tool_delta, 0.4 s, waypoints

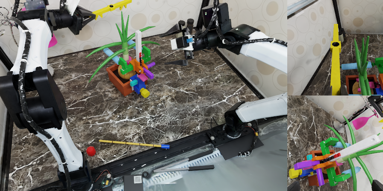R 79 436 558, -92 36 11, -19 -70 69, 94. L -189 358 650, 66 29 69, 65 23 -72, 12. Camera 730, 0 78 62, 100 0 0

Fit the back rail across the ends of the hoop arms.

R500500500500500500501 L455484520491506492488
